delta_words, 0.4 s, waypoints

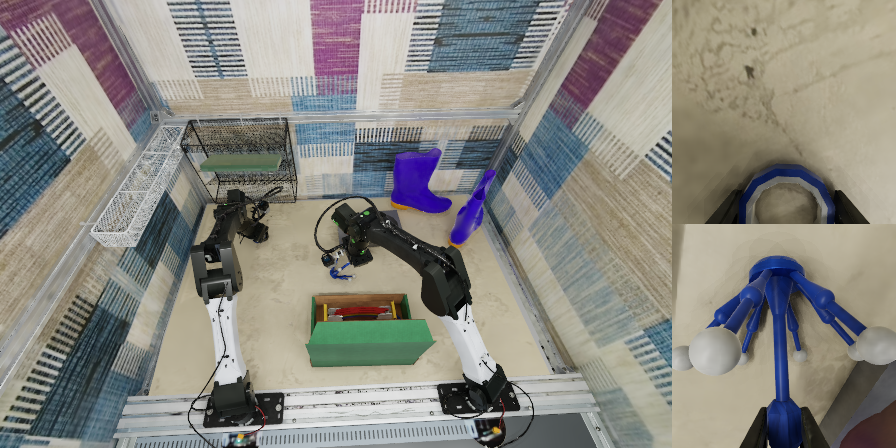R 54 808 506, -6 98 16, -38 -17 91, 19. L -299 864 656, 17 92 36, 90 0 -43, 55. Camera 878, -1 77 63, 100 1 0

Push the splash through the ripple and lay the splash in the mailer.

R right 5 up 55 away 3 tipnear 2 cw 1 tipleft 7 close 19 L right 17 up 67 near 2 tipaway 3 cw 2 tipright 2 close 25
